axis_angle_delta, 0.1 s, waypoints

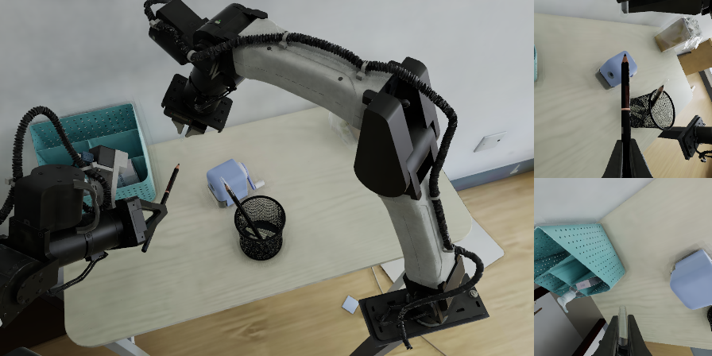R 356 35 179, 18 38 -91, -39 -82 -42, 9. L 212 99 166, 45 -67 -59, -34 -74 58, 6. Camera -122 2 740, 52 -13 -84, -23 -97 0

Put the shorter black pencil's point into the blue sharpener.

right position: 0.0 -0.5 -0.4; rotation: -0.39 0.86 0.33 1.4; gripper: 0.2
left position: -0.4 0.4 0.2; rotation: 0.43 0.56 0.71 0.7; gripper: 0.0
